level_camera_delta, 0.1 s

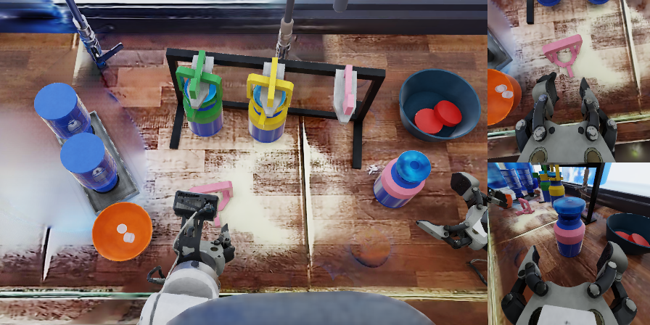R 352 809 267, -75 10 66, 66 0 75, 114. L -60 825 211, 9 69 72, 99 0 -12, 40. Camera 893, 0 92 38, 100 0 0

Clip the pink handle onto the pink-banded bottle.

R499501499500500500501 L501506495498500500499
